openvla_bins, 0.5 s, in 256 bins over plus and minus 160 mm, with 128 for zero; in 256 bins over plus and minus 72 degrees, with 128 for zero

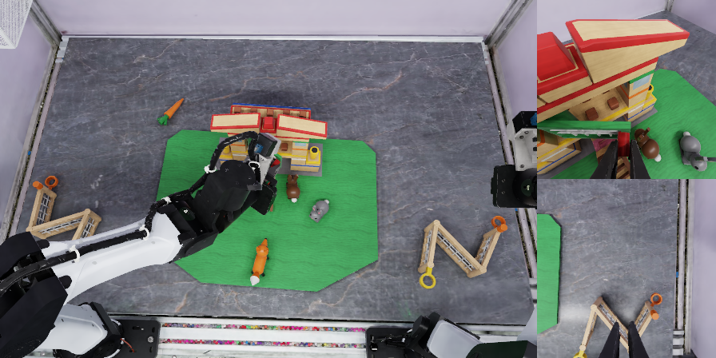R 402 9 707, 3 -3 100, 100 1 -3, 9. L 7 -22 801, 53 -45 72, 81 53 -26, 11. Camera 863, -2 -38 -93

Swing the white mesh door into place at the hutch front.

128 128 128 128 128 128 24 120 132 126 128 134 142 26
